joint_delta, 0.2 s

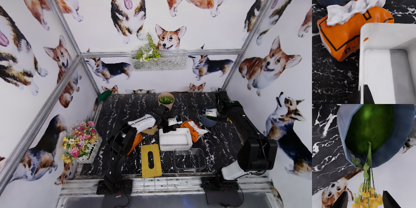R joints -2 89 78 -57 22 -75, 355 -372 184, 35 -38 -86, 86 -24 45, 45. L joints -38 118 83 -25 36 41, 324 -72 88, -3 -71 -70, -100 0 4, 7. Camera -122 60 896, 64 -1 -77, -3 -100 -1

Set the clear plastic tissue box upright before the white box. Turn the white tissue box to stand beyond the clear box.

R493508506504515496501 L500500500500500500493
